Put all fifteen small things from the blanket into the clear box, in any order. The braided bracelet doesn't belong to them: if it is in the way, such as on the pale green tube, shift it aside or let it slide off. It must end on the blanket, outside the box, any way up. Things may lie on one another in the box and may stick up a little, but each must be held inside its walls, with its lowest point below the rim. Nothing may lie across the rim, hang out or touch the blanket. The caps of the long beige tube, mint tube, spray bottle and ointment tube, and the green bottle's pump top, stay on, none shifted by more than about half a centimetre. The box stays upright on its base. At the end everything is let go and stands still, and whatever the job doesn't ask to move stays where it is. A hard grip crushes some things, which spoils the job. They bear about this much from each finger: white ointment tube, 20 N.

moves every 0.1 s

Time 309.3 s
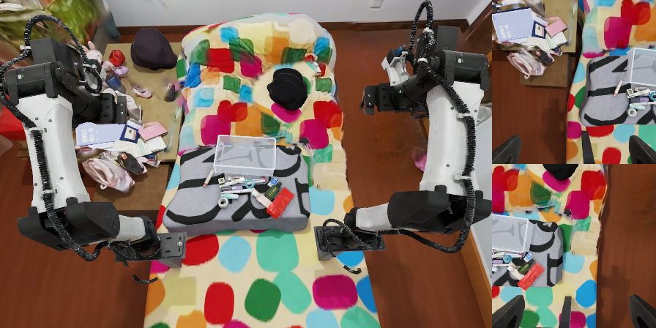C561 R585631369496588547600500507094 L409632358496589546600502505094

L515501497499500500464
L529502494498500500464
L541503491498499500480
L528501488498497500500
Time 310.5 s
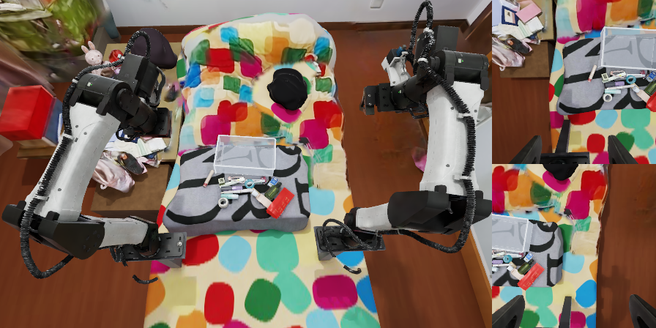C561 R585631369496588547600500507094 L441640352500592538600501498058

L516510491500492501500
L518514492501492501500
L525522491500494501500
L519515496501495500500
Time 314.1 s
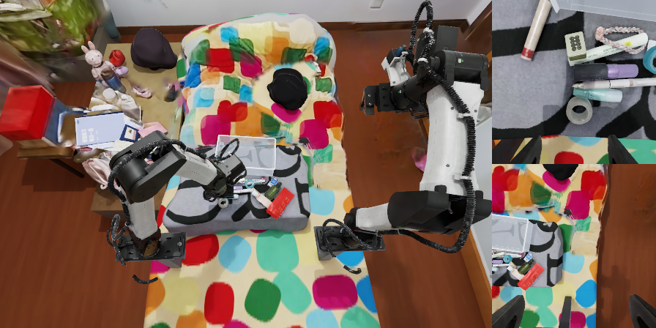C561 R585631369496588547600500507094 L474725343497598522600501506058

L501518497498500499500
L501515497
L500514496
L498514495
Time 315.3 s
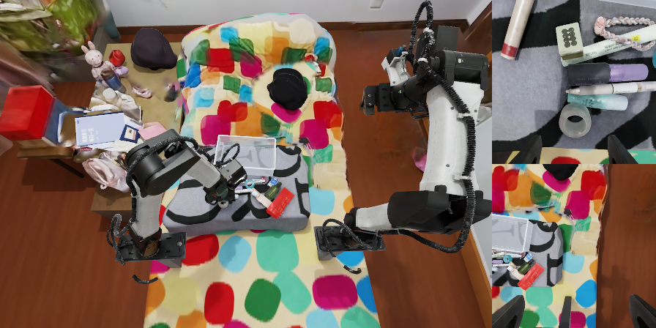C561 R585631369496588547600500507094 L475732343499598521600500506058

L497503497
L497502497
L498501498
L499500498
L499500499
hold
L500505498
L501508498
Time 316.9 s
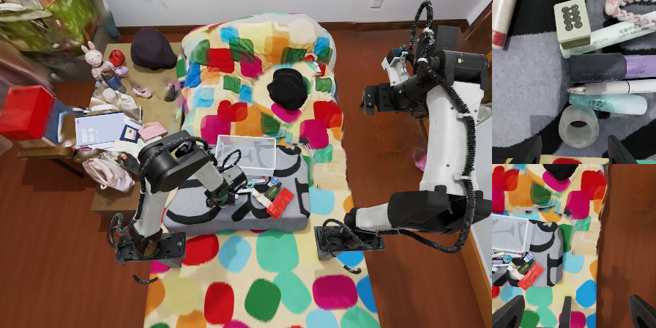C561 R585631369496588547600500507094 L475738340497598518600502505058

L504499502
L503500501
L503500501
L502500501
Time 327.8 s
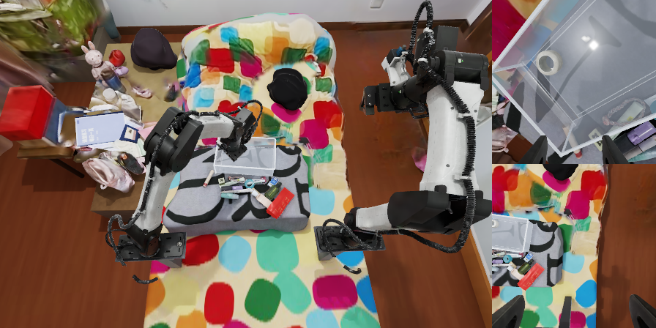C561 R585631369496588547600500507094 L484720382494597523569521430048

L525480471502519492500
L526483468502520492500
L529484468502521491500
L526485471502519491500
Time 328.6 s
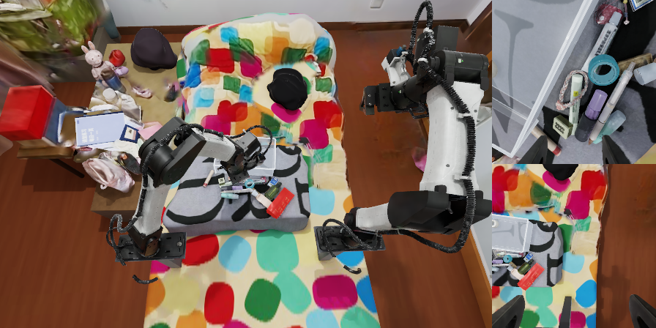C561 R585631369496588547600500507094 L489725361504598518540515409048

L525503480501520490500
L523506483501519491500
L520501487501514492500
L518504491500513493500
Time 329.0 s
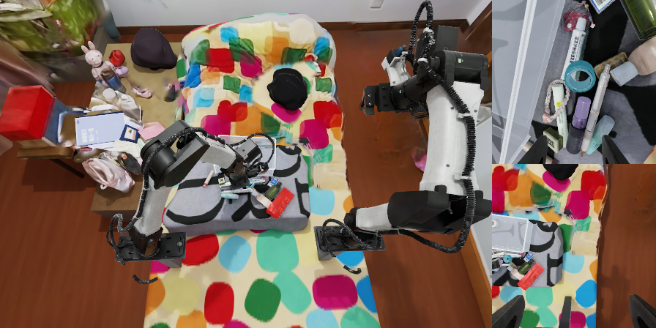C561 R585631369496588547600500507094 L493728357511598518526515405048

L514509491499512494500
L511513490498511495500
L508515488497510496500
L508512489497509497500
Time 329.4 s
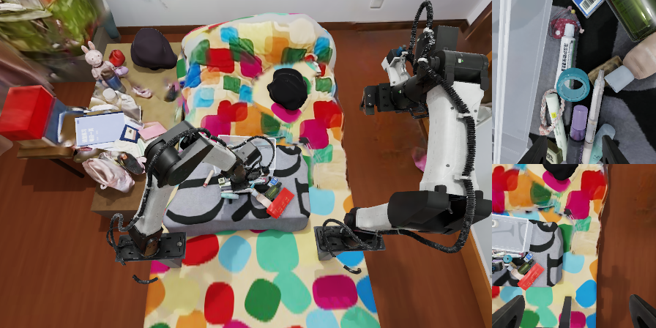C561 R585631369496588547600500507094 L494732356514598517519514403048

L509509490497508496500
L509508491498508496500
L508508491497508496500
L507508490497507496500
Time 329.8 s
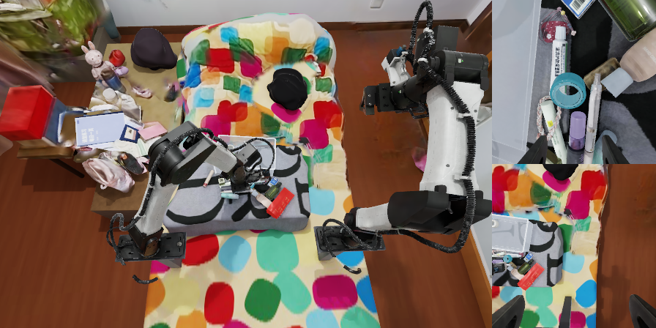C561 R585631369496588547600500507094 L495734356515598516513514402048

L506506490497506497500
L506503490497504497500
L506501491497503497500
L506500491497503497500
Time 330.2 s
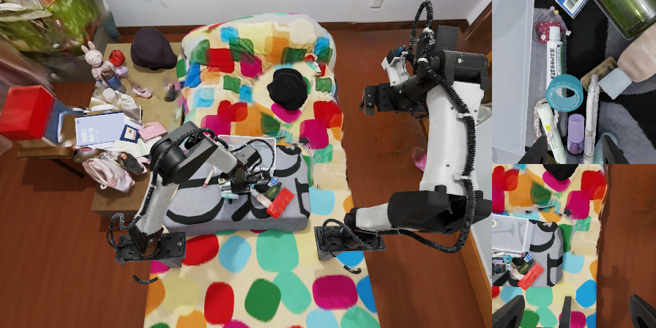C561 R585631369496588547600500507094 L495735356515598515511514402048

L506500491497502497500
L506500491497502497500
L504500492498502497500
L503500494
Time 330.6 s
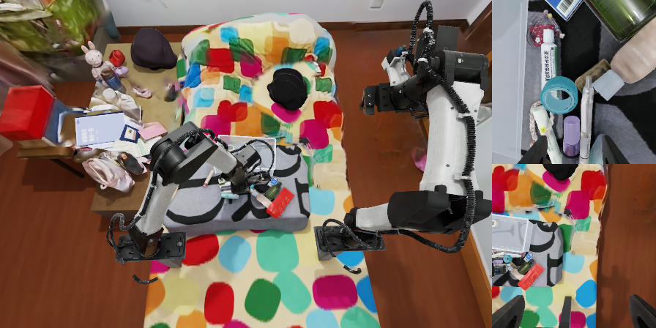C561 R585631369496588547600500507094 L495736354517598513511511401048

L503499496
L503498500
L503497501
L501498502
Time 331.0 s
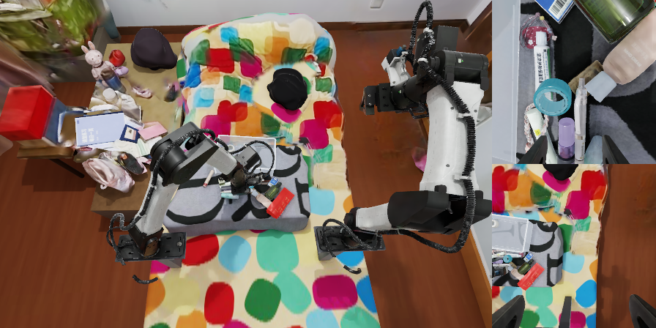C561 R585631369496588547600500507094 L496736353518598512510511401048

L501498502
L500498502
L500498502
L500498501
L500498502
L500498501
L500498501
L500498501
L500498501
L500498501
L503500500499499508473
L506501499499498514473
L506502499499498515486
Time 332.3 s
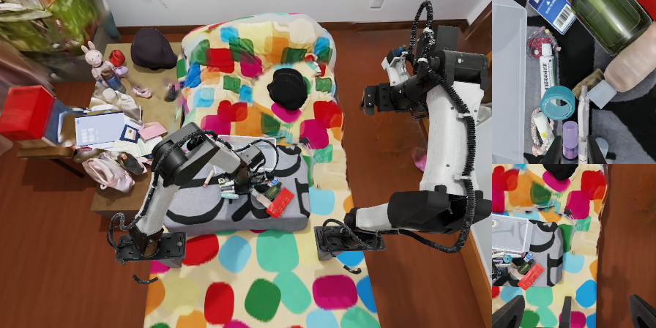C561 R585631369496588547600500507094 L501733355517597514508513401021

L497511496497497514500
L482521491495496513500
L478525491495496512500
L483522495496496509500
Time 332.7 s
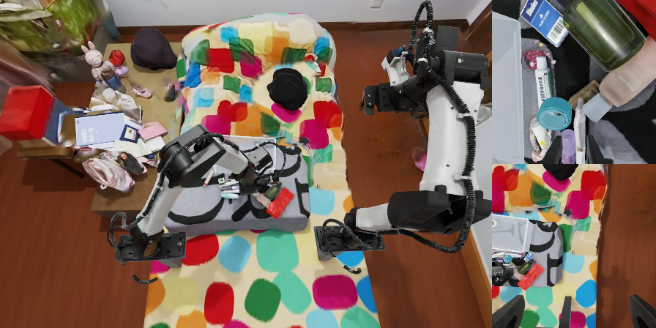C561 R585631369496588547600500507094 L502735353512598513506513401021

L487517497497496507500
L488514497498497506500
L489511498498497506500
L490511499498497506500
L490511498498497506500
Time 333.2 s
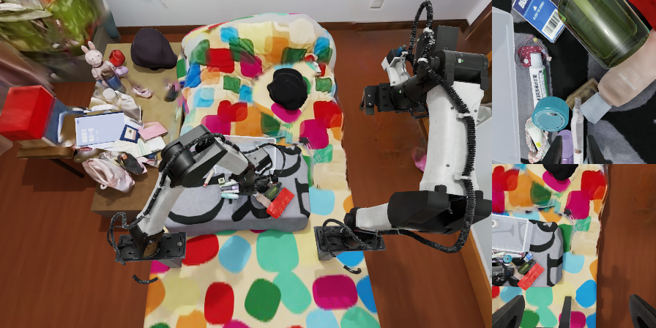C561 R585631369496588547600500507094 L501737353511599513507512401021

L490511499498497505500
L490509498498497505500
L493505499499498504500
L496501501
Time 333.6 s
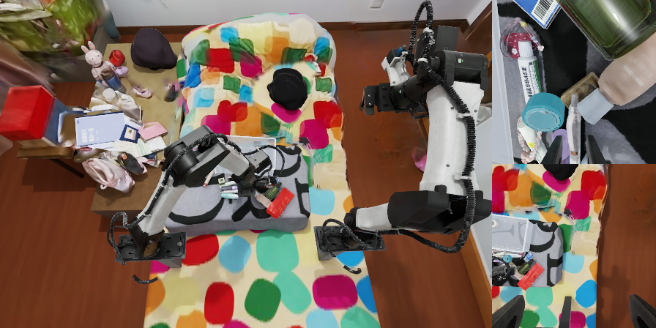C561 R585631369496588547600500507094 L499739352506599512508511401021

hold
hold
hold
hold
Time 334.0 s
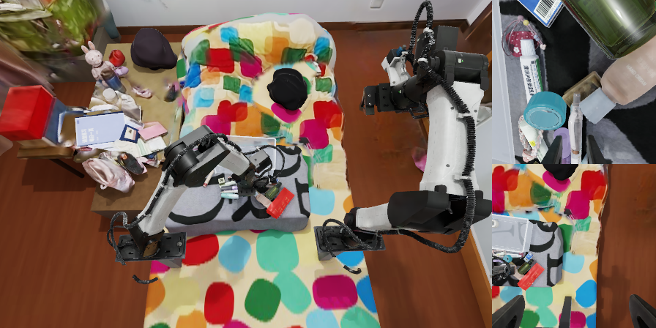C561 R585631369496588547600500507094 L499739353505599512509511401021

hold
L500505500
L500508500
L500511500
L502511502
L504508504
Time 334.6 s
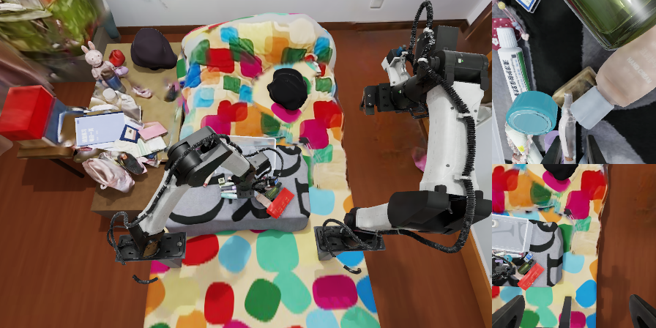C561 R585631369496588547600500507094 L497743351502600510508509401021

L505507505502500497500
L506507505502500497500
L507506505502500496500
L507504505502500496500
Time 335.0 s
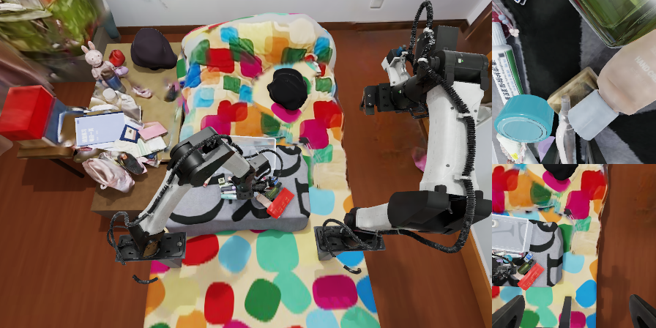C561 R585631369496588547600500507094 L496745351502600509508509401021

L507501505502500496500
L507500505502500496500
L506500505502500497500
L505500504502500497500
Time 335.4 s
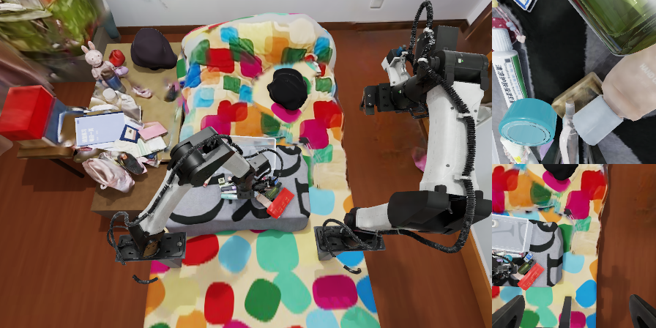C561 R585631369496588547600500507094 L497745352504599511509510401021

L503500502
L502500501
hold
L499501498
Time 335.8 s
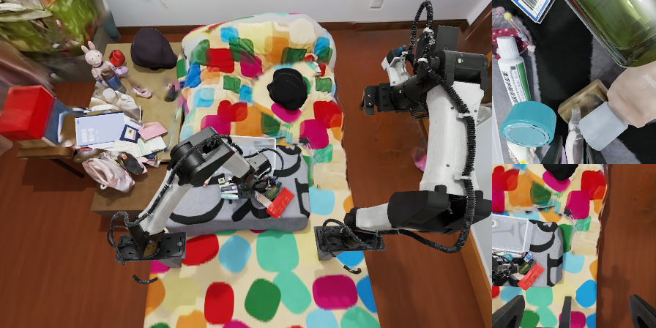C561 R585631369496588547600500507094 L498745353505599512509512401021

L498501498
L498501498
L498501498
L498501498
L498501498
L498501498
L498501498
hold
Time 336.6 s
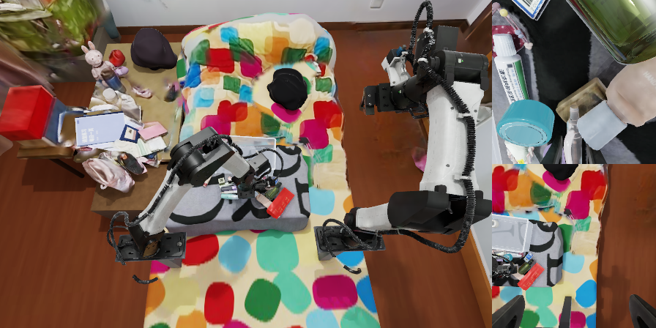C561 R585631369496588547600500507094 L498745353505599512509511401021

hold
hold
hold
L500500500500500500479
L500500500500500500479
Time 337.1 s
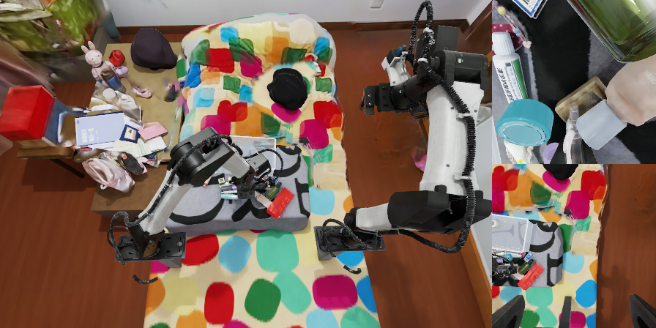C561 R585631369496588547600500507094 L498745352505599512509511401010

L500500500500500500490
L500500500500500500490
L500500500500500500490
hold
L502490501
L503480503
L503458503
L504435504
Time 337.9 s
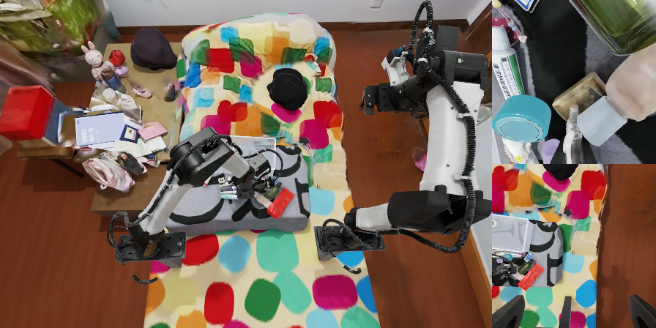C561 R585631369496588547600500507094 L497743352503599511509510401010

L506415510500499497490
L508428512500499496490
L505431514498498495490
L498441522495498496490
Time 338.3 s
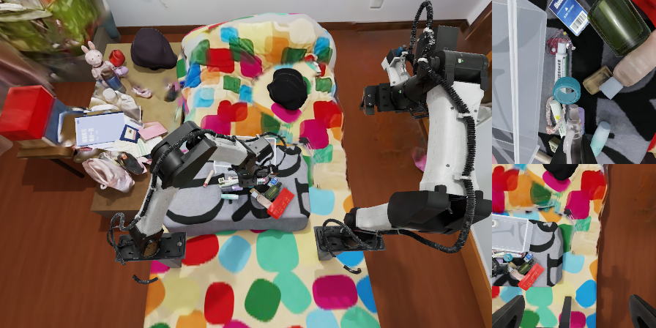C561 R585631369496588547600500507094 L499725357507599512512511401010

L494440533494498495490
L498447544496499493490
L498458544496501493490
L498473537495503495490
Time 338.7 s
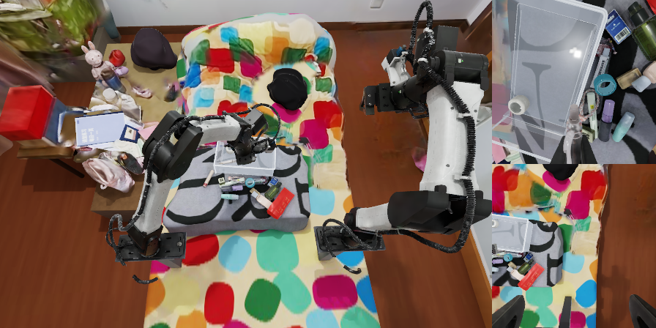C561 R585631369496588547600500507094 L498711374513598513519510402010

L499488519493504497490
L498505515492504498490
L497514516492503498490
L499515528493503496490
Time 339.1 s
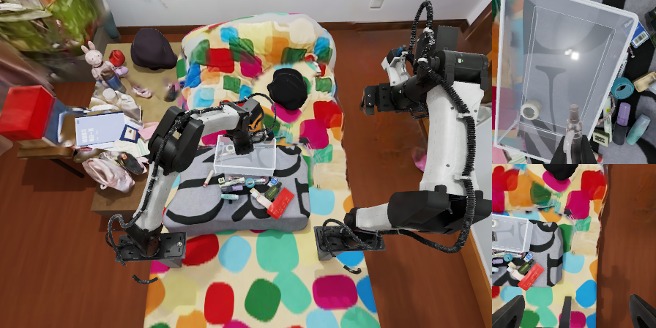C561 R585631369496588547600500507094 L497714383514599508519505402010

L500508522496502496490
L501514513496502496490
L504522504496503496490
L508532506496503494490
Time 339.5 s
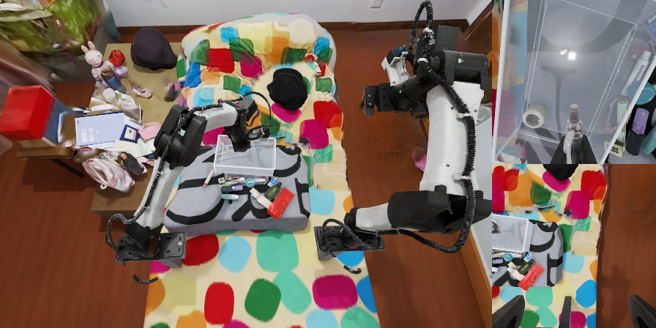C561 R585631369496588547600500507094 L495722387515599504521501402010

L508525506498502495490
L508521509500502494490
L511514511503502494490
L512515509503503494490
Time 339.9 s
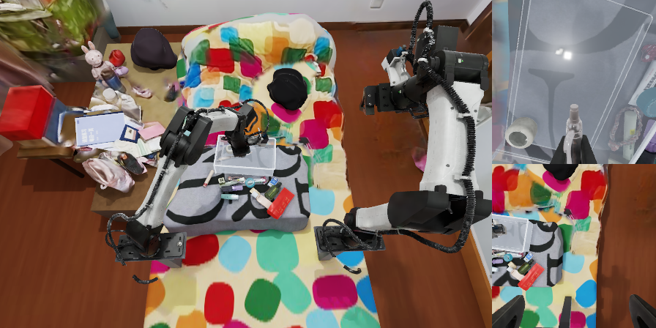C561 R585631369496588547600500507094 L495731387516599502522499402010

L510517506502503495490
L508516503501503496490
L507513502500503496490
L506511501500503496490
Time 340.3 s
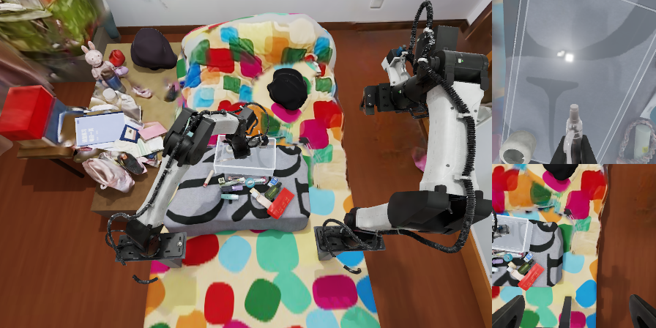C561 R585631369496588547600500507094 L495736388517599503521500402010

L506508500500502497490
L506507499500502497490
L507507498500502497490
L507509497499502497490
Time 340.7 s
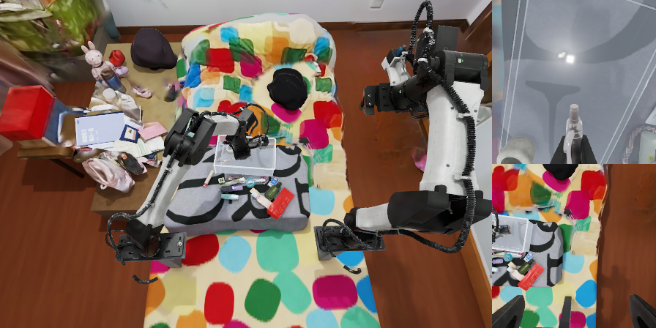C561 R585631369496588547600500507094 L496738389518598504521500402010

L507510496499502498490
L507507496499502498490
L507504496499502498490
L508501497499502497490
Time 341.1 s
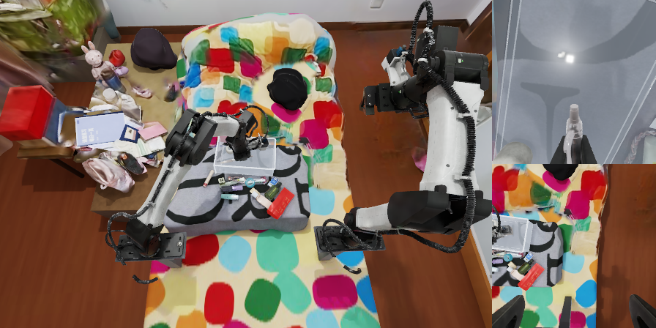C561 R585631369496588547600500507094 L496740389517598504521500402010

L507501497499502498490
L507501497499502498490
L507501496499502498490
L506501497499502498490
L505500499
L504499500
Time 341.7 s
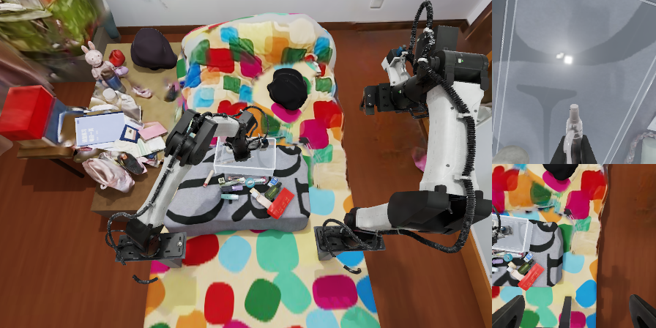C561 R585631369496588547600500507094 L496740388519598502521499402010

L503499500
L503498501
L503497502
L502497502
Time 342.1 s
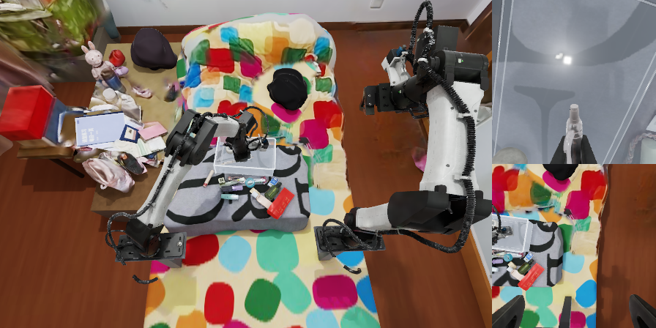C561 R585631369496588547600500507094 L496741388519598502521498402010

L502498502
L502498502
L502498502
hold
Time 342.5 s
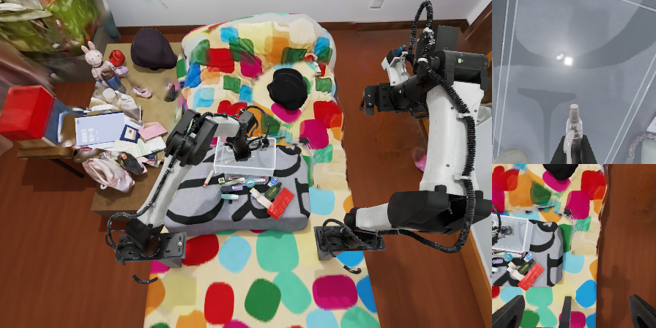C561 R585631369496588547600500507094 L497740388519598503520499402010

hold
hold
hold
L499500499500500500514
L499500499500500500509
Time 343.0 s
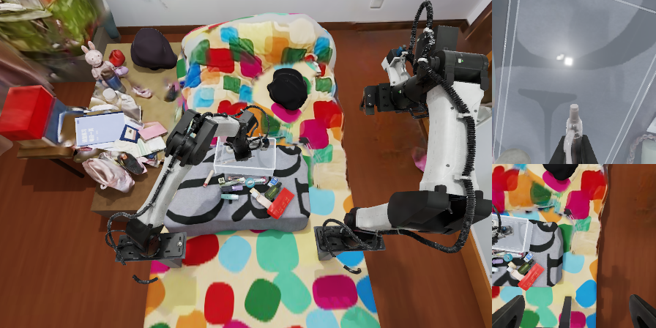C561 R585631369496588547600500507094 L497740388520598503520499402016

L500490501500500500507
L501480502
L501463502500495500500
L501446501500491500500
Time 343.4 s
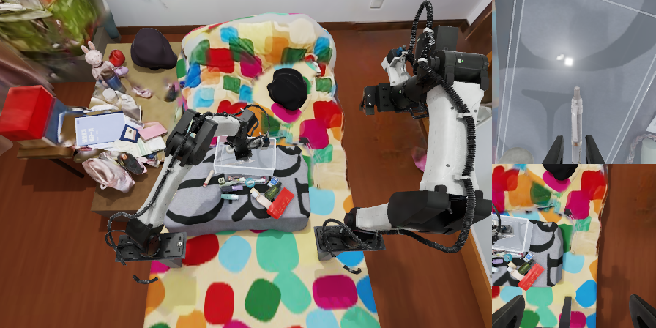C561 R585631369496588547600500507094 L497739389519598502521498402020

L498437494500483500500
L497429491502477499500
L493435482503472499500
L486449472501470501500
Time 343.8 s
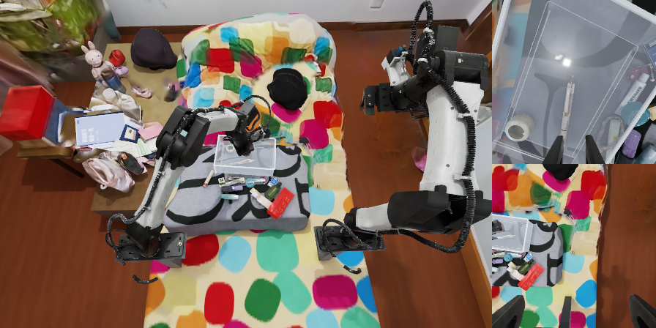C561 R585631369496588547600500507094 L498723385521598506538498407020

L482466465500468502500
L481476465501467502500
L482480466503467501500
L484481471506466500500
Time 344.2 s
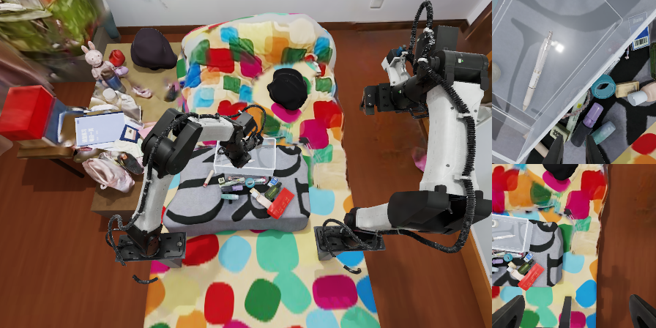C561 R585631369496588547600500507094 L492720369514599504561495421020

L486483475508466499500
L487487476509466499500
L487493477509466499500
L487498478509466499500
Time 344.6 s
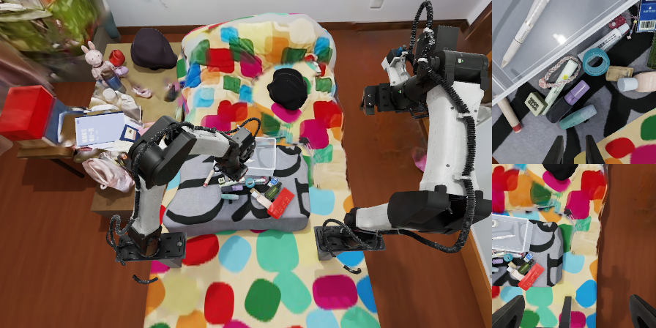C561 R585631369496588547600500507094 L487721356509599508580497440020

L488505481509465499500
L488510485509465498500
L492513492510467498500
L494513499510470498500
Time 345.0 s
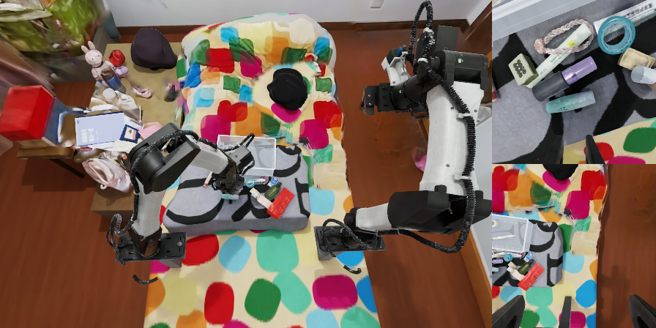C561 R585631369496588547600500507094 L484727347504599511593500464020

L497512505510473498500
L495510506508480499500
L491513504505483501500
L489513504504485502500
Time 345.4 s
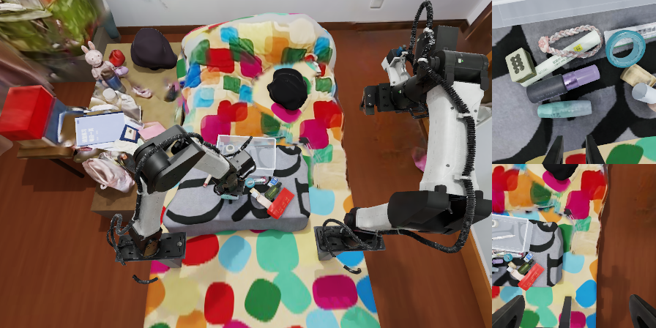C561 R585631369496588547600500507094 L485730347505599515598498480019

L490513504505487502500
L490512503505488502500
L490510503505489502500
L490510503504490503500
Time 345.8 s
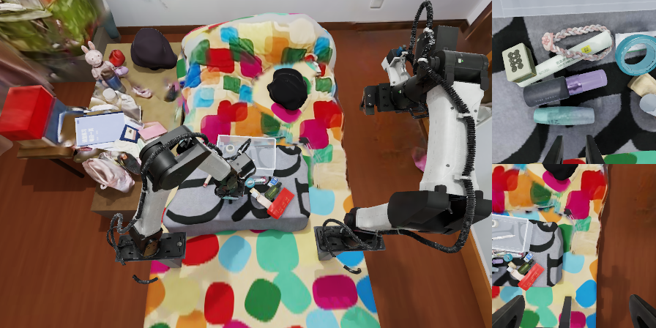C561 R585631369496588547600500507094 L485734347504599516599498489019

L489510503504490503500
L489509503504491503500
L490505504504492503500
L491502503504494503500
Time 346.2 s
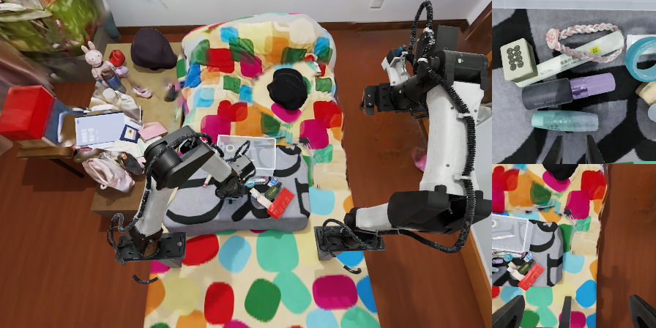C561 R585631369496588547600500507094 L484737347503599516600498494019

L491501503504495503500
L491500503504496503500
L491500503504497503500
L491500503504497503500
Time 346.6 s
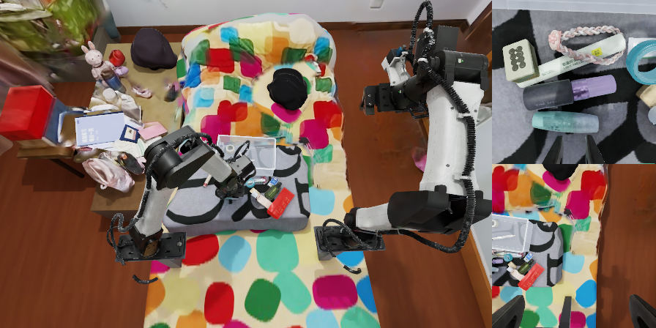C561 R585631369496588547600500507094 L484737348502598517600498496019

L491501502503497503500
L494500501502498502500
L497499501
hold
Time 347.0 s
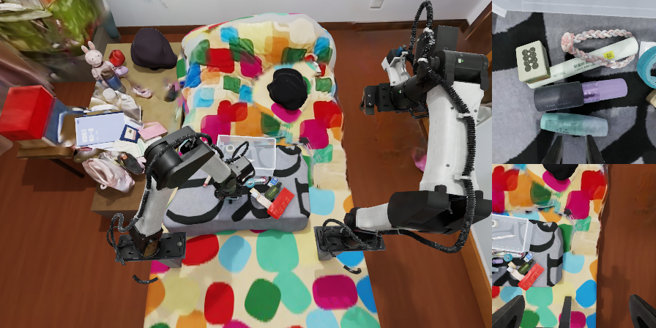C561 R585631369496588547600500507094 L482737348500598519600501498019

hold
hold
hold
L501501500500506500540
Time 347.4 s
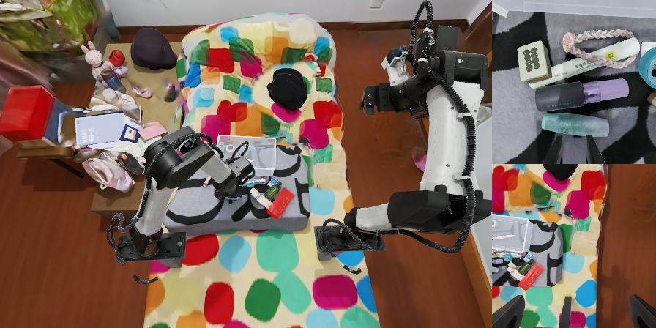C561 R585631369496588547600500507094 L482737348499598520600501498029

L501504500500511500540
L501506500500511500540
L502508501500508500531
L502512500499505499522
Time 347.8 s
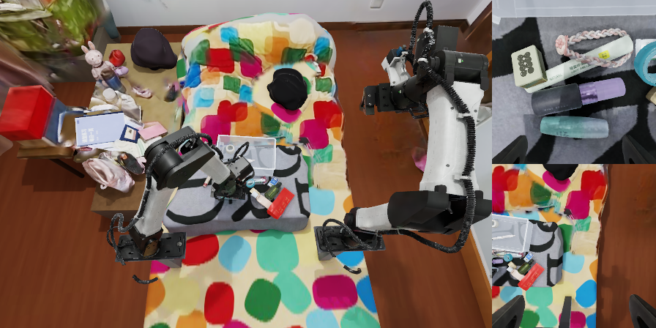C561 R585631369496588547600500507094 L482738348501598521600501491086

L500516499499504500507
L499517499498503500500
L500515498498503500500
L500514499
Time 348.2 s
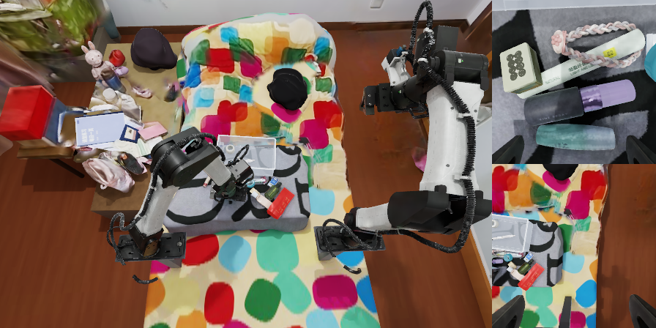C561 R585631369496588547600500507094 L482742348500598520600502490089

L502511499
L501511500
L501511499
L501509500
